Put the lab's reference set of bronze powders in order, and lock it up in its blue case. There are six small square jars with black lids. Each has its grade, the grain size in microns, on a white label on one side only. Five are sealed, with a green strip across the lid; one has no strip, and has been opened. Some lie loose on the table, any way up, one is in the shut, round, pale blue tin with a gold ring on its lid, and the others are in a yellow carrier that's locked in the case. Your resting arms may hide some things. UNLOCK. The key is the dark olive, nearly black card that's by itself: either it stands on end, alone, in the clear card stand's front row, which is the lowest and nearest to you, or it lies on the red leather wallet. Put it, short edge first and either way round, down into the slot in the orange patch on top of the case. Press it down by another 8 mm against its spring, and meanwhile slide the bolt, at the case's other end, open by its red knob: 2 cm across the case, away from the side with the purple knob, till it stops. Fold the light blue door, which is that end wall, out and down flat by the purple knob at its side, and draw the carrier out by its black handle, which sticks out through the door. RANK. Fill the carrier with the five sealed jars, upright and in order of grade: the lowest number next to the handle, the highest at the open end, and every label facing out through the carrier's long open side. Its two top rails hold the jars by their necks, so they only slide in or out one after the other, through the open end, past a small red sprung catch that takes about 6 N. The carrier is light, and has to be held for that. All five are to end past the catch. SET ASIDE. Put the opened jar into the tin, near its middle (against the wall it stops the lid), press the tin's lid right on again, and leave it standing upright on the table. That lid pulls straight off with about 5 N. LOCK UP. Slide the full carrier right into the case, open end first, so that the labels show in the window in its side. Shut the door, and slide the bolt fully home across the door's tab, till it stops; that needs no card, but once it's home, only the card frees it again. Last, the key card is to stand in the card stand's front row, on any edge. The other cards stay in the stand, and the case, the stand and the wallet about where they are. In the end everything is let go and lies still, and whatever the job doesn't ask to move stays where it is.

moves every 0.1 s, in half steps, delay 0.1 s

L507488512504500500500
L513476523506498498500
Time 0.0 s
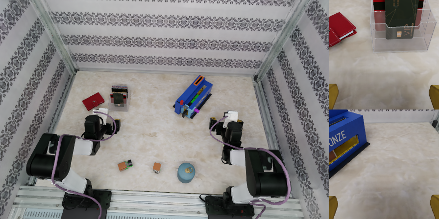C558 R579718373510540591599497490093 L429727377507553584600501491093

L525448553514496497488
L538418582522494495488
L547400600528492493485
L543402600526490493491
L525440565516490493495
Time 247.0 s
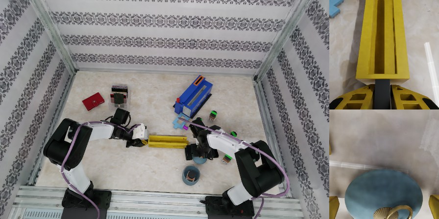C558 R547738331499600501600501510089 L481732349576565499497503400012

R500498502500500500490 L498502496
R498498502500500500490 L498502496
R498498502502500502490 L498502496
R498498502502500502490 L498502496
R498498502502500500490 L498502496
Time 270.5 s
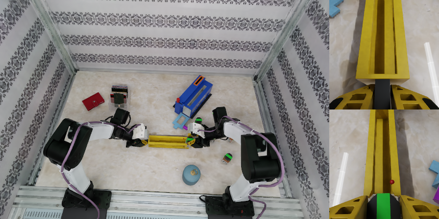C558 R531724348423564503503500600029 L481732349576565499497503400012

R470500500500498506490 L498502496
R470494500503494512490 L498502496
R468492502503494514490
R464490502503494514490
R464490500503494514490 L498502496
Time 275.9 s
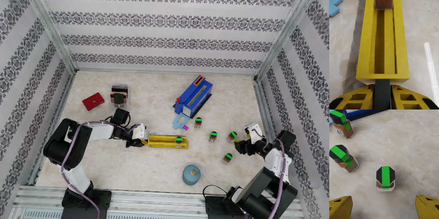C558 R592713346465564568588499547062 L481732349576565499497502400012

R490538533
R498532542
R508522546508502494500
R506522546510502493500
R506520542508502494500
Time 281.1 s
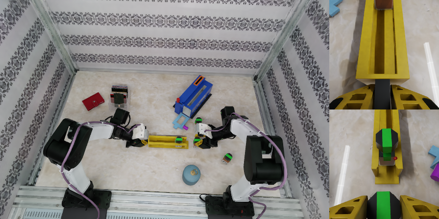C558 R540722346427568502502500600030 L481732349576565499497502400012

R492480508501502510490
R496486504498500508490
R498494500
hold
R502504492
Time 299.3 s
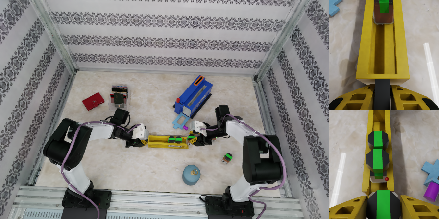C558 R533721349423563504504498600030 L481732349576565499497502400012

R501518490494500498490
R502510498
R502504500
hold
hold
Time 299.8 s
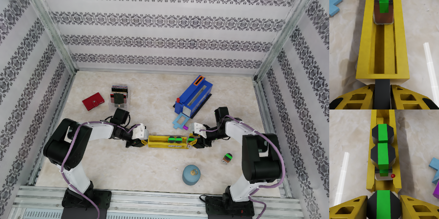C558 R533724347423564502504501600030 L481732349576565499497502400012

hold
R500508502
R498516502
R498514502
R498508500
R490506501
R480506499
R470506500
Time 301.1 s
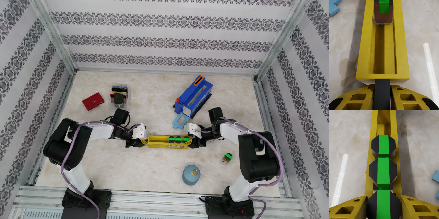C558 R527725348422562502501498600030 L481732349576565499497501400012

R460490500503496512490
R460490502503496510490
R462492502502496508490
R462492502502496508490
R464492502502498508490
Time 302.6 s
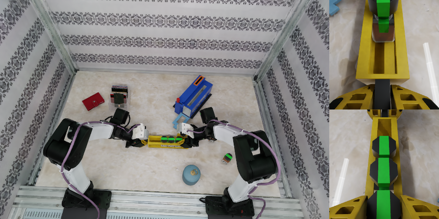C558 R519725348420560501501499600030 L481732349576565499497501400012

R494498502500502498518
R500502504497508488518
R510490503497508488516
R528478505497508488500
R550452505497508490500
R566424505500506492500
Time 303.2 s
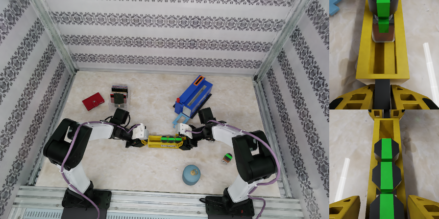C558 R518725347421561500501501600046 L481732349576565499497501400012

R600420507504510492500
R624432500502512494500
R645460486496516494508
R651476480494516496508
R649480478494516496509
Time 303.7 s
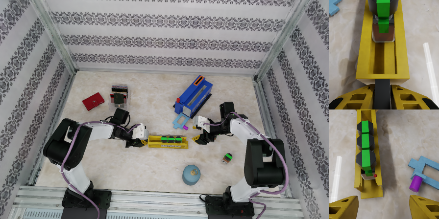C558 R540716353424563512514498599051 L481732349576565499497501400012

R645478480496514498505
R643484481494514500507
R641488477490514503505
R589488471488506503500
R536486468488496503500
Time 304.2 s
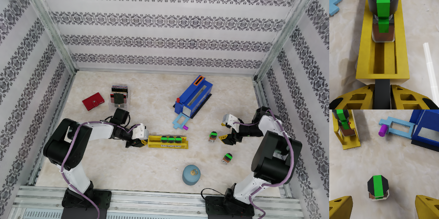C558 R572715355428564527532495595062 L481732349576565499497501400012

R496484464488490503500
R490486466486492503500
R495488472486496503500
R495488474486496503500
R497490476488498503500
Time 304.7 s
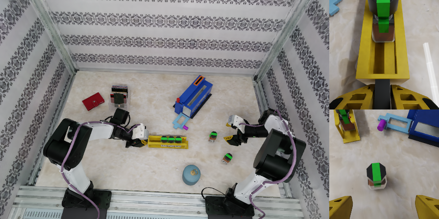C558 R575714354428564526530494595062 L481732349576565499497501400012

R497494476488500503500
R495498478488500503500
R495498484490500503500
R497496490494500502500
R500496496
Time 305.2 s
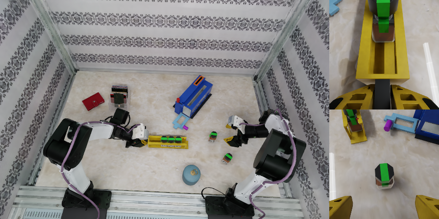C558 R574714351427565522528499596062 L481732349576565499497501400012

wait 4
R494508506
R486514509502496500500
R473532517502490500500
R463544524502488500500
R469544524502490500500
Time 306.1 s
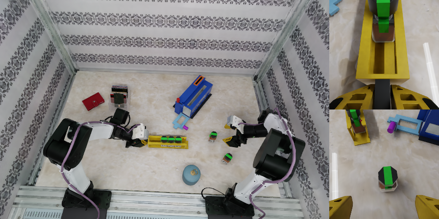C558 R571715351426564519525501597062 L481732349576565499497501400012

R475542521502494500500
R479538519
R477540517502498500500
R479538513
R481536511
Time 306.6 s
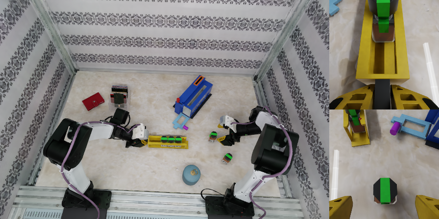C558 R566719354425565515519500598062 L481732349576565499497501400012

R482532509
R482530509
R482530509
R482530509
R484528507
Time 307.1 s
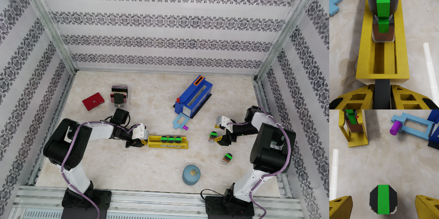C558 R564722355426565514519500598062 L481732349576565499497501400012

R488524505
R492520504
R494518504
R494516502
R494516502
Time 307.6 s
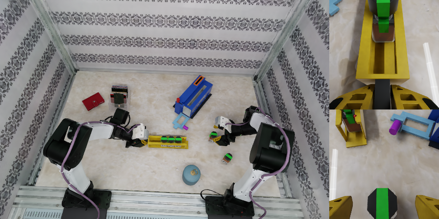C558 R563724356426566515519500598062 L481732349576565499497501400012

R492514502
R494506504
R496500504
R498498504
hold
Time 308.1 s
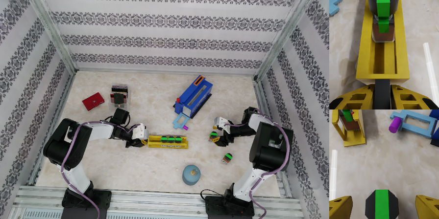C558 R562726356426565515520500598062 L481732349576565499497501400012

hold
hold
hold
R500500498498498500460
R500500498498498500460
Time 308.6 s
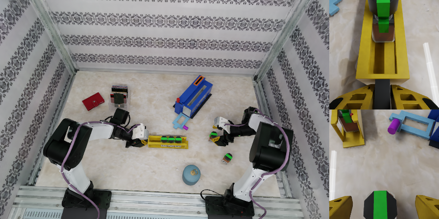C558 R562725356425564516520499598053 L481732349576565499497501400012

R500500498500498500460
R500498498500498500471
R500498498500498500471
R500498498500498500471
R502488498
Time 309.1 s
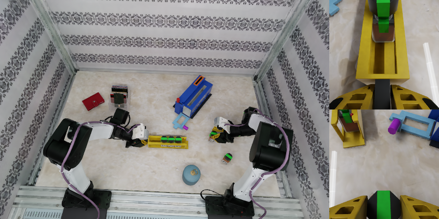C558 R562726356425564516520500598030 L481732349576565499497501400012

R500478498
R488454493498498500490
R476434491500496498490
R451440482502490498490
R433452477504488498490
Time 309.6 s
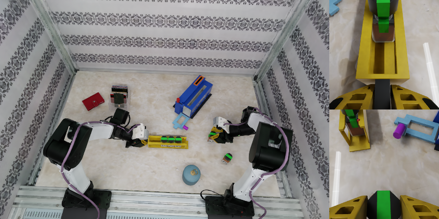C558 R559723355424564512517502599030 L481732349576565499497501400012

R431470474504488498490
R451486477
R463490488504498500490
R470488500508500500490
R468486502512498499490
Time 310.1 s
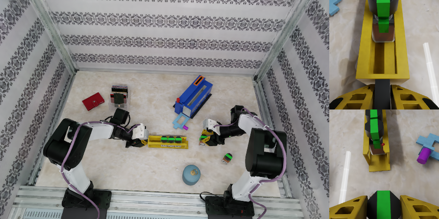C558 R547721349423564502508505600030 L481732349576565499497501400012

R470484502512498499490
R476482505514500499490
R482482507514500499490
R482482509514500499490
R482482509512500499490
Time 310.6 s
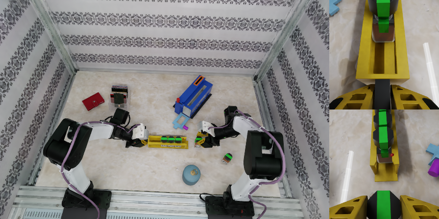C558 R542722347423564499504505600030 L481732349576565499497501400012

R482482507512502499490
R486482507512502499490
R492482508512502501490
R497482512514504501490
R499482514514504501490
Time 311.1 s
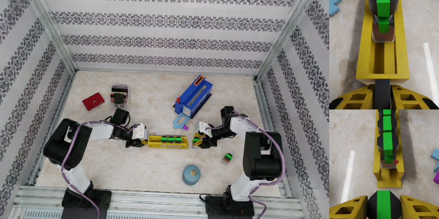C558 R539722346423564498502506600030 L481732349576565499497501400012

R499482512512504499490
R499478514514502501490
R499478514514502501490
R499482512512502499490
R500490508506502500490
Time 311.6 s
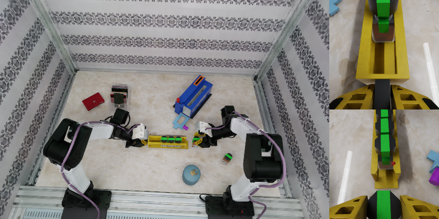C558 R539720347424564501503502600030 L481732349576565499497501400012

hold
hold
hold
hold
R490506499
R480510499
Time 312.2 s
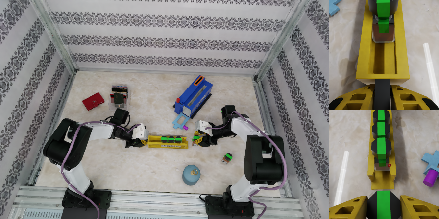C558 R539719348424564503504500600030 L481732349576565499497501400012

R476512499
R478510503
R488506507
R490508509
R492510508
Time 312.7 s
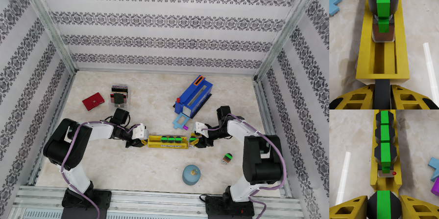C558 R535721347423564502503501600030 L481732349576565499497501400012

R492514506
R492516506
R496514504
R498512506
R500510504
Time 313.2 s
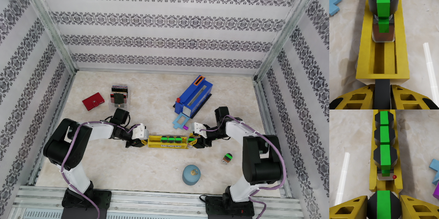C558 R533722347423564502504501600030 L481732349576565499497501400012

R500510504
R500510502
R502510502
R502510502
R502510500
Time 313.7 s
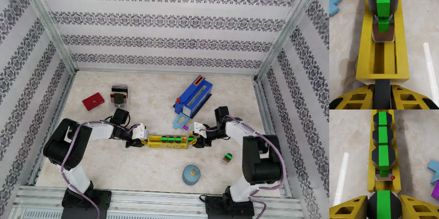C558 R533722347423564503504500600030 L481732349576565499497501400012

R502510500
R502506500
R502504500
hold
hold
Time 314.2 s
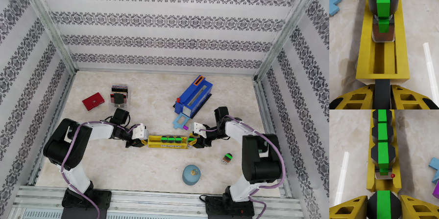C558 R533724347424565502504501600030 L481732349576565499497501400012

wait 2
R498508502
R498516502
R498514502
R498508500
R488508501
R478508499
R470506500500498502490
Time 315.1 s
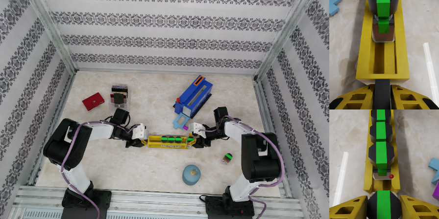C558 R532725348423564503503500600030 L481732349576565499497501400012

R470504498
R470498500500498508490
R466494500501494514490
R462492500501494514490
R460490500501496514490
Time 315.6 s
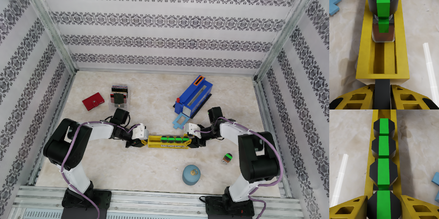C558 R526724348421562502500498600030 L481732349576565499497501400012

R460490500501496512490
R460490500501496510490
R462492500500498508490
R464492500500498508490
R468492502500498506490
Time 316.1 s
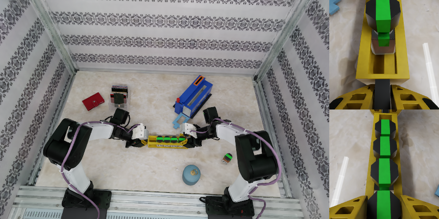C558 R521724348420561501499498600030 L481732349576565499498501400012

R470494502
R474494501
R480494501
R486494501
R488494501
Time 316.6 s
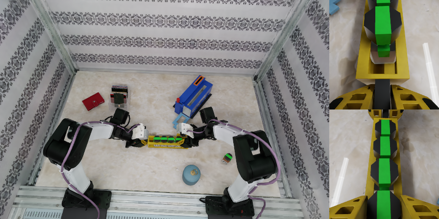C558 R518724348420560501499498600030 L481732349576565498497501400012

R488494501
R488494501
R488494501
R490494501
R490494501
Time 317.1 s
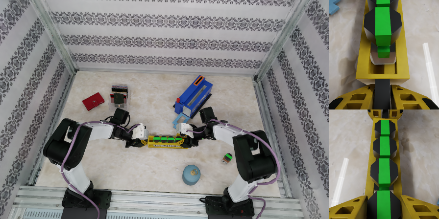C558 R518724348420560501500498600030 L481732349576565498497501400012

R494498502498504496518
R500502502495510488518
R512488503495510488516
R532476508497510488500
R556448507499508490500
R572420506502506492500
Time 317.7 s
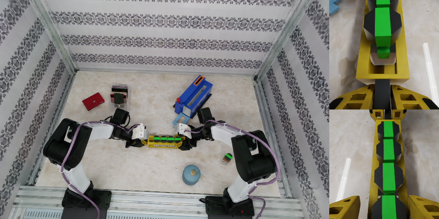C558 R516725347421561499500501600046 L481732349576565498498501400012

R604418489506520492500
R624434460503532490500
R643466429497544490506
R650492412491552490506
R652504410489554491507
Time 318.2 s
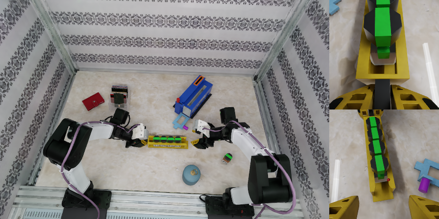C558 R538713345424562519522497598050 L481732349576565498498501400012

R648506410490554493500
R641504409492552494506
R633506403490548499500
R623502398492544502506
R613498396496542506500
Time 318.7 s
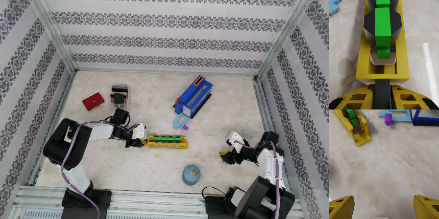C558 R573714333443565549563497578059 L481732349576565498498501400012

R556494419496522508500
R505486450498500506500
R473480475500486504500
R477480481498490504500
R481480485496494506500
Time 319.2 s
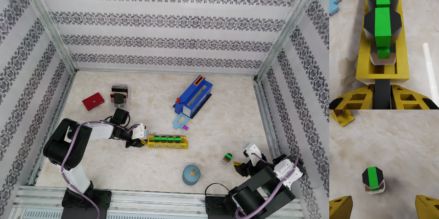C558 R586716323451565558575497567062 L481732349576565498498501400012

R483482485496496506500
R485484487494498508500
R485488487494500508500
R485492489494500506500
R489494491494502506500
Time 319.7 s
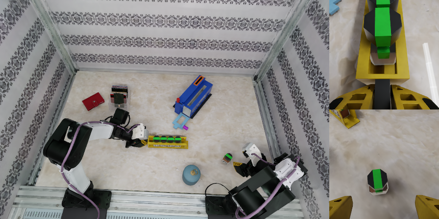C558 R584714323448564557572497569062 L481732349576565498498501400012

R494498492
R498500496
hold
hold
hold
